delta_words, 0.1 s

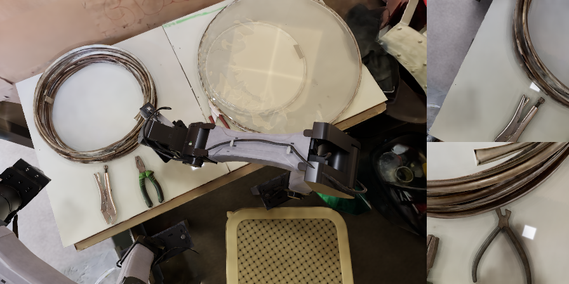R -142 693 165, -45 84 31, 71 12 69, 36. L -409 539 21, -34 90 29, 65 0 76, 80. Camera 796, 0 98 21, 100 0 0

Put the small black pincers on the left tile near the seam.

R right 12 away 13 tipaway 3 ccw 1 tipright 1 open 1 L right 0 tipaway 0 open 1
